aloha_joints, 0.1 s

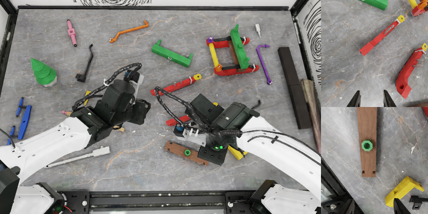R joints 44 78 54 -68 -2 -25, 148 -153 101, -4 0 -100, 93 -36 -4, 51. L joints -40 87 44 -4 4 -27, 291 41 95, 47 -50 -72, -36 -86 36, 29. Camera -7 5 853, 36 -2 -93, -1 -100 2
[-0.702, 1.514, 0.771, -0.071, 0.078, -0.471, 0.31, 0.766, 1.369, 0.949, -1.181, -0.032, -0.435, 0.56]

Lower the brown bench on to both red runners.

[-0.702, 1.513, 0.769, -0.070, 0.078, -0.471, 0.32, 0.769, 1.363, 0.942, -1.160, -0.037, -0.424, 0.57]
